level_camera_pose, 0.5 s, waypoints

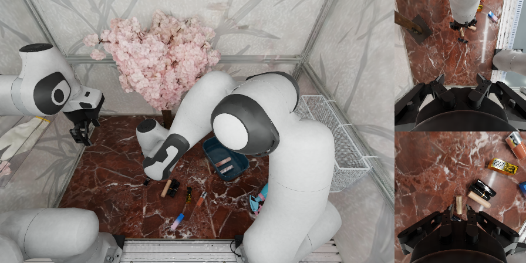R -179 813 438, -1 100 0, 23 0 -97, 33. L -389 544 449, -2 100 1, 2 1 -100, 85. Camera 872, -1 76 65, 100 1 0
R455703360499600500523500403033 L403636362498600501502501400085

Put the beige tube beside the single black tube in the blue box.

R454704359500600499522499402033
